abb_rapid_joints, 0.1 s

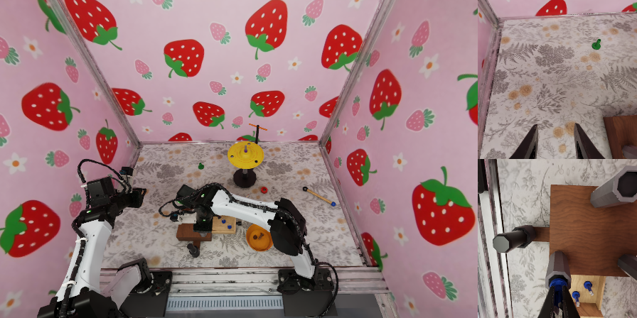R joints 65 114 100 -64 -6 -25, 168 91 136, 0 23 -97, 100 0 0, 9. L joints 17 55 46 -35 16 16, 289 346 205, 75 -7 -66, -9 -100 0, 37. Camera -126 -56 898, 64 0 -77, -1 -100 -1
T_ROB_R: MoveAbsJ [65.4,114.4,100.3,-64.0,-5.6,-24.6], vmax, fine, tool0;
T_ROB_R: g_MoveTo 8.8;
T_ROB_L: MoveAbsJ [17.5,55.1,45.9,-34.9,16.5,15.8], vmax, fine, tool0;
T_ROB_L: g_MoveTo 37.3;

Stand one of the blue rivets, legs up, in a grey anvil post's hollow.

T_ROB_R: MoveAbsJ [65.5,114.8,99.9,-63.5,-5.6,-24.3], vmax, fine, tool0;
T_ROB_R: g_MoveTo 5.3;
T_ROB_L: g_MoveTo 38.2;
